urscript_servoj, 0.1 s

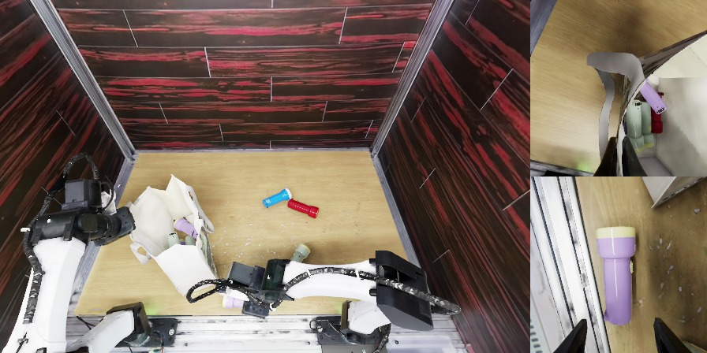R joints 75 84 51 -41 0 -6, 74 -19 79, 7 26 -96, 99 -16 3, 60. L joints 9 59 65 -68 7 -17, 233 324 234, 48 -3 -88, 36 -90 23, 4. Camera -119 -59 886, 63 0 -78, -1 -100 -1
servoj([1.3072, 1.4669, 0.8860, -0.7158, -0.0013, -0.0997]) # right
rq_move(84) # right
servoj([0.1601, 1.0292, 1.1391, -1.1856, 0.1266, -0.2915]) # left
rq_move(244) # left

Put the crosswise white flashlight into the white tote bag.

servoj([1.3002, 1.4691, 0.8790, -0.7134, -0.0324, -0.1246]) # right
rq_move(255) # left
